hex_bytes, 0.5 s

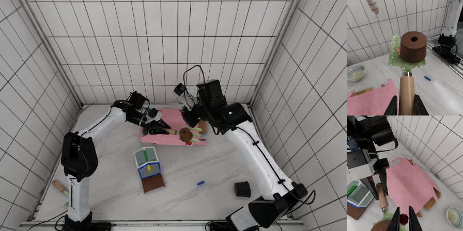R 34 520 477, -50 61 62, 67 -19 72, 11. L -39 649 479, 93 25 -26, -30 12 -95, 23. Camera 898, -1 75 66, 100 1 0

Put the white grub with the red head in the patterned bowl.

882ABE93C6F673D97FECC800800800800800800FFF
